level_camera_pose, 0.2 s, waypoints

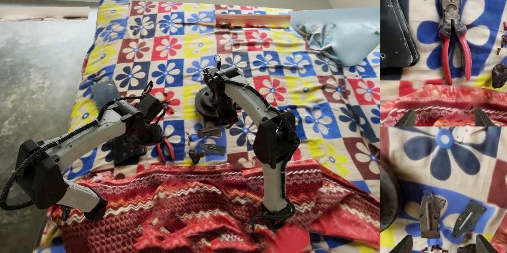R 162 735 500, 19 98 4, 25 -1 -97, 65. L -128 729 389, 13 98 17, 96 -17 22, 61. Camera 864, 2 84 54, 100 -2 0
R540684375519598504525499403065 L468682347513598517596483522061

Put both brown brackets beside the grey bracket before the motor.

done
